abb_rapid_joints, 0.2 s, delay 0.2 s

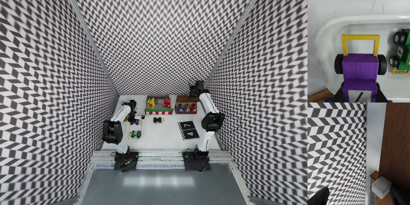R joints -3 116 115 -42 -3 88, 557 -320 247, 72 1 -69, -69 0 -72, 81. L joints -8 96 75 -68 -1 84, 296 267 108, 0 0 -100, -100 4 0, 38. Camera -112 59 896, 63 1 -77, 0 -100 -1
T_ROB_R: MoveAbsJ [-3.0,115.5,114.8,-42.1,-2.5,88.5], vmax, fine, tool0;
T_ROB_R: g_MoveTo 81.3;
T_ROB_L: MoveAbsJ [-7.7,95.7,74.8,-68.4,-0.5,84.2], vmax, fine, tool0;
T_ROB_L: g_MoveTo 37.8;

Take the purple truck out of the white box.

T_ROB_R: MoveAbsJ [-2.4,120.2,122.2,-45.1,-1.4,88.9], vmax, fine, tool0;
T_ROB_R: g_MoveTo 79.9;
T_ROB_L: MoveAbsJ [-16.9,92.8,81.6,-78.3,-1.1,75.4], vmax, fine, tool0;
T_ROB_L: g_MoveTo 0.0;
